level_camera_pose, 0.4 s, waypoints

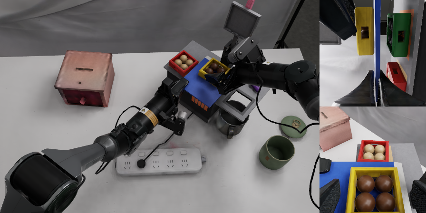R 157 610 479, -61 55 57, 68 0 73, 81. L 62 646 450, 66 3 75, -2 100 -2, 4. Camera 847, 0 86 51, 100 0 0
R539652370439555557568500573081 L515662362566503575498600498004

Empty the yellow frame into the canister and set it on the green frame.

R544644357443559557573503568082 L520656352572503569498600497000
